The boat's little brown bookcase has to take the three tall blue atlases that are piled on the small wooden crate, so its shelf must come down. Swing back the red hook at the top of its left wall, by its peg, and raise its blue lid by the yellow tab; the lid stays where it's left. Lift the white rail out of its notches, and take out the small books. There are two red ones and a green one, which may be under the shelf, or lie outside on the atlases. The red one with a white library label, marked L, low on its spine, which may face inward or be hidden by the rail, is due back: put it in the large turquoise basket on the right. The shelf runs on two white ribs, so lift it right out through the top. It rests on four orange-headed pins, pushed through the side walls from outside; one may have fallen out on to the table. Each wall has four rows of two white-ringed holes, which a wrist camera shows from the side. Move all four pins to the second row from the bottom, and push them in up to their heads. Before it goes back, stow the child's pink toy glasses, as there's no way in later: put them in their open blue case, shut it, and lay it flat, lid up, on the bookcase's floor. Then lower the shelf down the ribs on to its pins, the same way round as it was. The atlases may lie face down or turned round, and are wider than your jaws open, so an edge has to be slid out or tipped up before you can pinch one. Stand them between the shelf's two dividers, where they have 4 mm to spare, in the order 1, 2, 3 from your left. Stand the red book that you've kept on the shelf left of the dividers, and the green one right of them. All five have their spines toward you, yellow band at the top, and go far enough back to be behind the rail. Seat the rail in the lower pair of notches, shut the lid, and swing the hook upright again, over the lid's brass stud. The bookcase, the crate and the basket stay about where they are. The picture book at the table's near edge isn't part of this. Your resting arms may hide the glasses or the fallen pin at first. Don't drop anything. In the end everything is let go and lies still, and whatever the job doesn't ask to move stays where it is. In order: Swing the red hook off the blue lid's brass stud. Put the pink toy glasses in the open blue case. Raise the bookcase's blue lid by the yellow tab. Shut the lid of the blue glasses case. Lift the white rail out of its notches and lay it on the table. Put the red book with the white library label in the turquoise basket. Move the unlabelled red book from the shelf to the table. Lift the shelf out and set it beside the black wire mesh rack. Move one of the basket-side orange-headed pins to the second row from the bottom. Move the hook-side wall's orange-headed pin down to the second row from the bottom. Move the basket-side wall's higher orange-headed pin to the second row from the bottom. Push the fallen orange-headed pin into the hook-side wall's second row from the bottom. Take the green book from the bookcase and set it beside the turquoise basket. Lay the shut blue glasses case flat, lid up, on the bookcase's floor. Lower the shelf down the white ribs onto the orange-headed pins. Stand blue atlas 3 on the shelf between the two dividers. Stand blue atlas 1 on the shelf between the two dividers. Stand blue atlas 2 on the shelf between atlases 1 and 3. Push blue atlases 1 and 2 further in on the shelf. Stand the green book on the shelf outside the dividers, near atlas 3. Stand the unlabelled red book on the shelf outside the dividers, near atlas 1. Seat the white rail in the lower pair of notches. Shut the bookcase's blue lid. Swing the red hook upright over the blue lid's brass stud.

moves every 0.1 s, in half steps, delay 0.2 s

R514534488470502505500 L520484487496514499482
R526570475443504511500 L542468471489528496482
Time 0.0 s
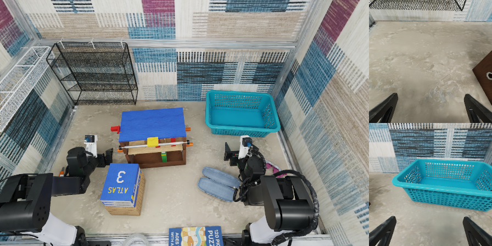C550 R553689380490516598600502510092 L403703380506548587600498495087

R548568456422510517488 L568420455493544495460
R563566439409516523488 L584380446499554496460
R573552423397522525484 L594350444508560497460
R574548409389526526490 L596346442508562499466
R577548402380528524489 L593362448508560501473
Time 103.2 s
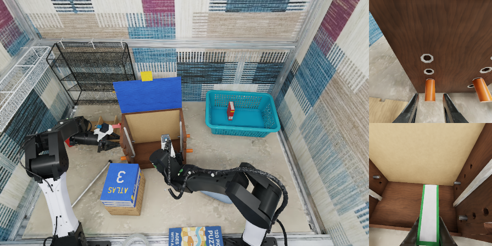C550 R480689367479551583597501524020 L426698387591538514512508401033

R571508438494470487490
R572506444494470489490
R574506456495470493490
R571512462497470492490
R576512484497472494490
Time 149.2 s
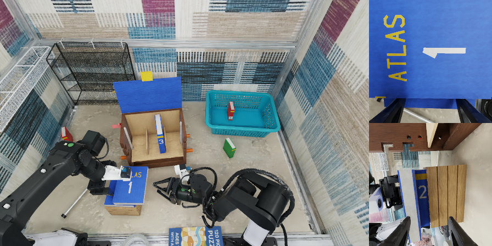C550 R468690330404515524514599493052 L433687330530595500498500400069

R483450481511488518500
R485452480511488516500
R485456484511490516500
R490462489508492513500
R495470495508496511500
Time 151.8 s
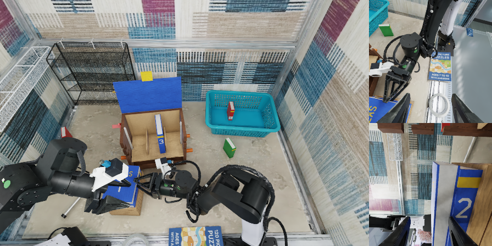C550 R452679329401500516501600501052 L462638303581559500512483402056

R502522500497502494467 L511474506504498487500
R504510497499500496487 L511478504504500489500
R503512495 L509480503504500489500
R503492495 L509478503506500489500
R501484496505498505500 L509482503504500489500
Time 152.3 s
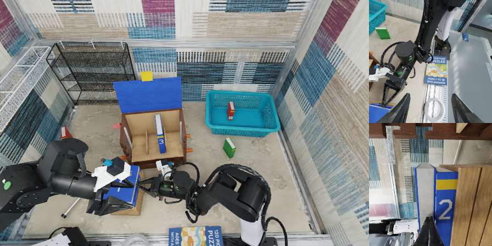C550 R452686330402508518508600497000 L464636303582557500513481403056

R501484496505498505500 L506486501505502491500
R521476493504496501500 L504494499
R541468491504496497500
R570450484520492499500 L500506500
R586432482539490502500 L498508500
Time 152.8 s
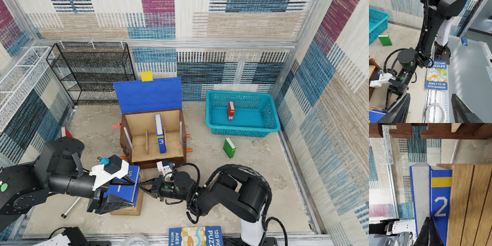C550 R455686329402510517510599497000 L465633303585552501511483402056

R599426464569486501500 L498508500
R600422445593482499500 L498506500
R598420431606480503500
R594422432608482505500
R584432434604484503500
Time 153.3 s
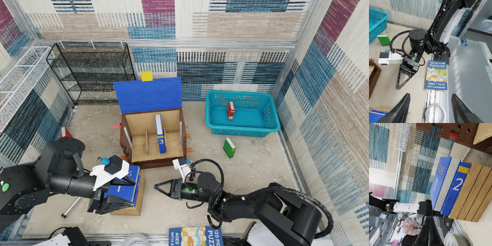C550 R477668319401499513505589544000 L465634303585552500511483402056

R577438435602486504500
R553436443596488503500
R536438448589490502500
R508450452574486496500
R491454455563482492500
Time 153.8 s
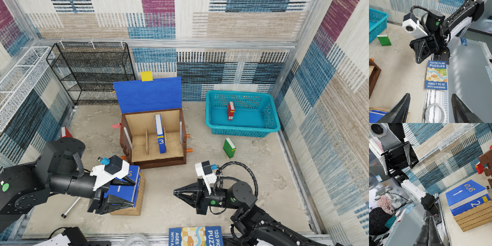C550 R491652307401485501494543590000 L465634303585552500511483402056

R484458464546484495500
R487464472532486497500
R493478485516492497500
R497486494508496499500
R498488498
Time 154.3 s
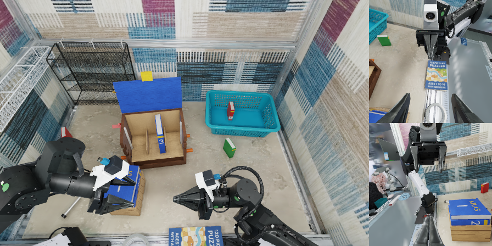C550 R490646301401487490488518598000 L465634303585553500511483402056

R498488498
R500488498
R500486498
R500486498
R500490500
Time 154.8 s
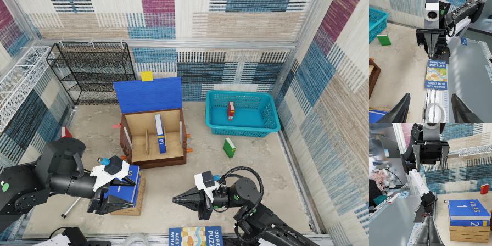C550 R490646301401488489487517598000 L465634303585553500511483402056

R500496500
hold
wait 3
R492518515475504498500 L481528507505504515500
R484538529455508495500 L460558513509510529500
R477560544430512495514 L428590530513514542505
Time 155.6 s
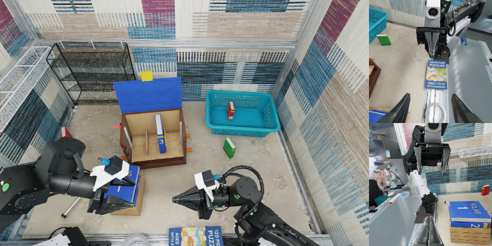C550 R489645301401488489487519597000 L464634303584554500511483402056

R474576555415516498509 L407606537516518550505
R473582561403520500532 L390620546515524556507
R472576565399524504524 L383626543513530557505
R472570565398528508533 L378624546514534559506
R474566563398530510519 L375620551513536557500
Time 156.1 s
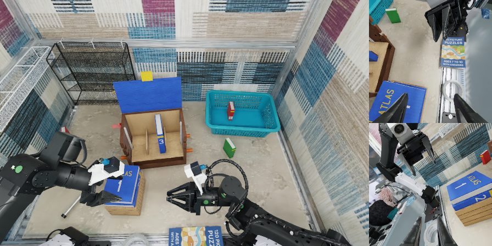C550 R481666313400499504502575566039 L445656316563577504513495401066

R470550564404530518510 L373614555511536555500
R464536567410532521500 L374612557509536553500
R458528555426528520500 L399608551501532546500
R453514548442524520500 L420604545500526538500
R455488532471516519500 L450572530500518526500
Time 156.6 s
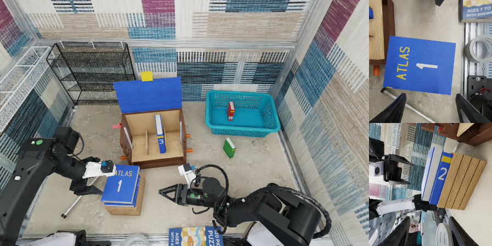C550 R474685323402512518514599510053 L425676328541591501500500400068

R457476521492508515500 L467544520501508518500
R474466512505504515500 L480518511502504512500
R489470508508504513500 L486512500497502509500
R501480504508504509500 L489510494493500507500
R502482502507504507500 L490510489491500508500
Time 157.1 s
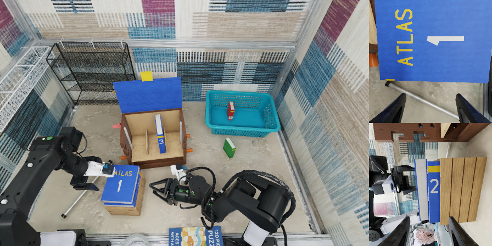C550 R466686327403510521509599495053 L420684334533595502493505400068

R502482500507502507500 L492510487491500506500
R502482500507502507500 L492510487491500506500
R502484500507502507500 L494508487490500504500
R504488499507502505500 L496506488492500503500
R504496497 L498504490494500501500
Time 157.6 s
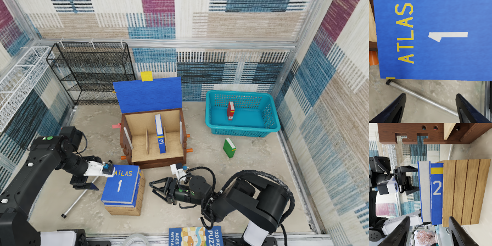C550 R466684328403507522506600497053 L419685334530595501493503400068

R504502497 L499500492
R502504498 L501500494
R502504500
R500504500
R500504500
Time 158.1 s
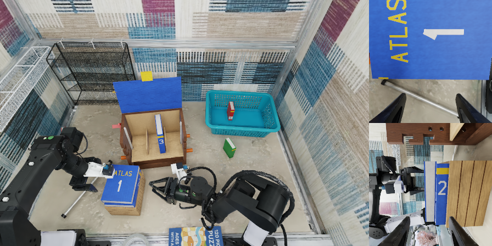C550 R466683327403505523505600498053 L418685333530595499493501400068

hold
hold
hold
hold
hold
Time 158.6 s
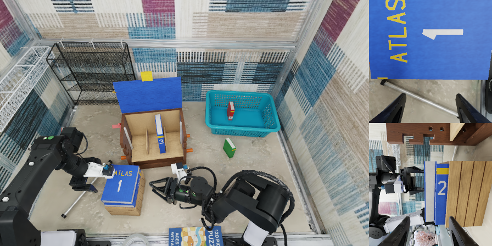C550 R466683327403505523505600499053 L418685332530595499493501400068

hold
L519504505502496500500
L540506508502492500500
L552504508504492499500
L554496507506492499500
L550492510508492499500
L550490510508492499500
L546496509506494499500
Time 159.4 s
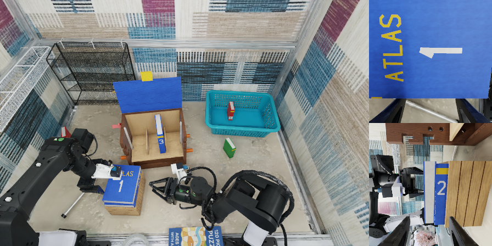C550 R466683327403506523505600499053 L426687331530595497493499400068

L542498507504496499500
L526498510
L516498512504496499500
L508498513504496499500
L508498513506496499500
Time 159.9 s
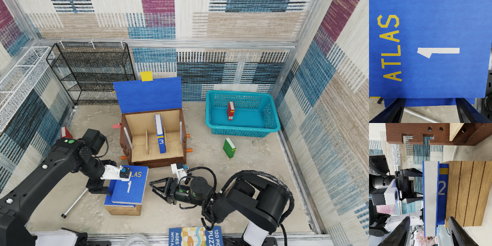C550 R466683327403506523505600499053 L432687330529595496493498400068

L508498513506498499500
L508498513
L506498511
L503498508
L501498506
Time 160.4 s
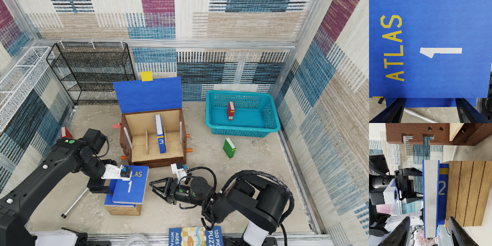C550 R466683327403506523505600499053 L433687331530595497494499400068

hold
hold
hold
hold
R475500510500498500500
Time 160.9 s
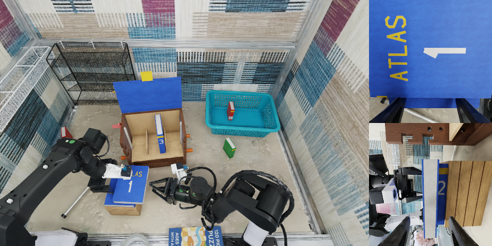C550 R466683327403506523506600499053 L433686332530595499494500400068

R448502519
R434500521500496500500
R437496514
R462496506
R482500503
R494502501
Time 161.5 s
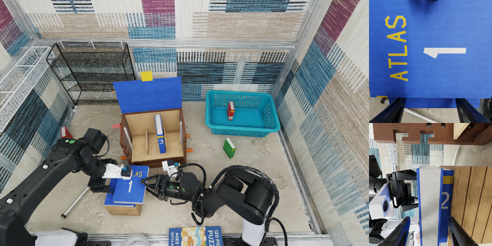C550 R456684331402506520506600499053 L433686332530595499494500400068

hold
hold
R498496500
R498496500
R498496500
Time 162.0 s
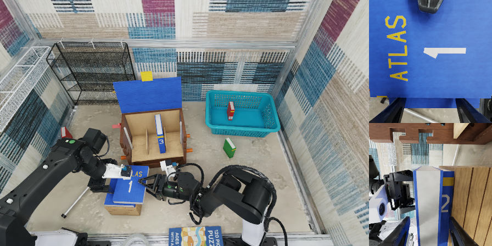C550 R456684331402507521507600498053 L433686332530595499494500400068

R498496500500500502460
R498496500500500502460
R500498500500500502466
R500502500500500500475
R500502500500500500475
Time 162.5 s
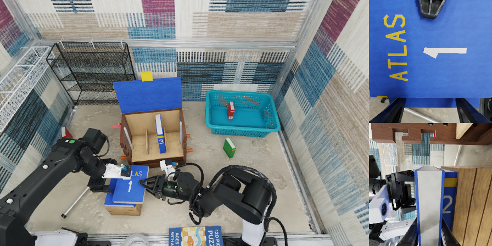C550 R455684331402506521506600499025 L433686332529596499494501400068

R500502500500500500475
hold
hold
hold
hold
R520496497497498494490
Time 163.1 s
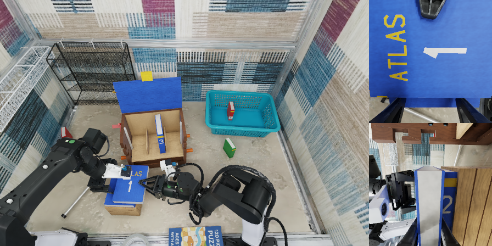C550 R455684331402505521505600499025 L433686332529596499494501400068

R539490494494498491490
R575486486498498488490
R604482479502498488490
R626484465518498487490 L483486495498500498500
R636486450534498484490 L462470490495502497500
R621468434565488489490 L472440478494490487500
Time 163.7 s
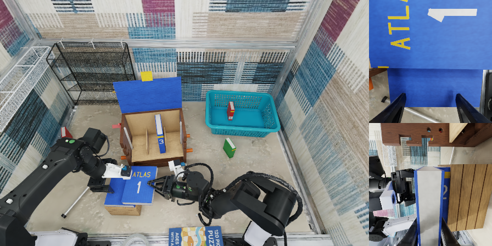C550 R472681328404512524513599500025 L432685332530595499494501400068

R602450429588480494490 L490420461492480477500
R562428435605474499490 L540404437490476463495
R536418435612472502490 L577392423487470456495
R513414433612470502490 L596386418484470450492
R506406434612470506490 L603386421481470446495
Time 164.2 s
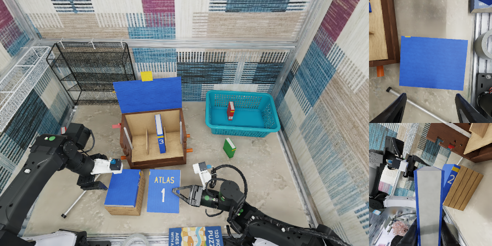C550 R488669317402500520510587548025 L433671328542591504505502400064

R502396435611472510490 L598386427481470444494
R501392433607472513490 L594384432479474445500
R503410441591478514490 L594384440483480446500
R500428449575480510490 L591382449485484446500
R500450465552486508490 L581400461486490454500
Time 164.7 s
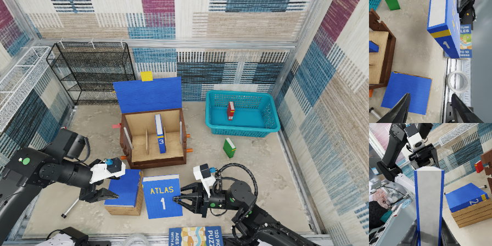C550 R489653306401489499494541591025 L451649312567574504514493401056

R502460477535492506490 L572414472489492457500
R504474485521494505490 L558438484493496469500
R504480489513496504490 L547456488496498476500
R505482491509498505490 L531470501499498484500
R505482493507498505490 L520480511504496489500
